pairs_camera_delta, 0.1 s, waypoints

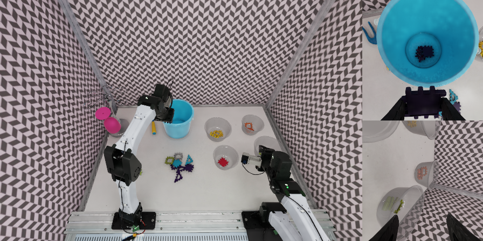R 401 161 808, 8 -38 92, 1 -93 -38, 63. L -73 -14 848, 19 22 96, 97 14 -22, 48. Camera 892, -1 -63 -78

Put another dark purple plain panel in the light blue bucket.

R: position x=+1 y=-1 z=-2 rotation rx=+0.7 ry=+0.4 rz=+0.7 grip=+1 | L: position x=+30 y=-44 z=+69 rotation rx=+6.3 ry=+0.8 rz=+5.4 grip=-16
